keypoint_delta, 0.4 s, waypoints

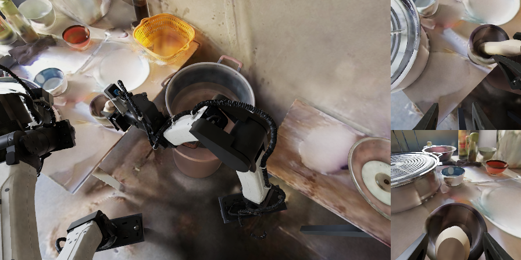R -243 609 362, -83 27 49, 52 3 86, 66. L -329 541 235, -14 83 54, 97 0 24, 41. Camera 727, 5 91 42, 100 -5 0

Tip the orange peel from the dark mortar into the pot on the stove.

R540478476484494476512494525 L500501499503499502495499499
